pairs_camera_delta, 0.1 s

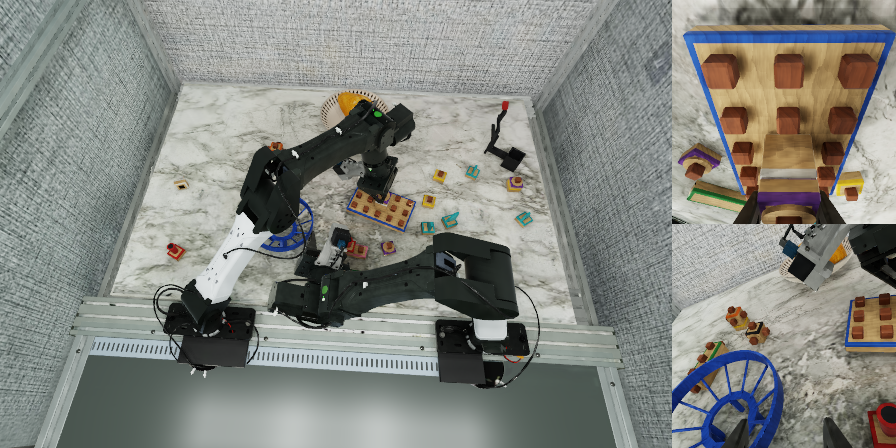R -31 33 816, -3 -73 68, 92 25 30, 41. L 114 -74 916, 22 53 82, 42 -81 41, 31. Camera 865, 0 -46 -89

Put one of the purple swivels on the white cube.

R: position x=+0 y=+0 z=+0 grip=+1 | L: position x=-2 y=-2 z=+7 rotation rx=+0.8 ry=-0.7 rz=+0.1 grip=-31
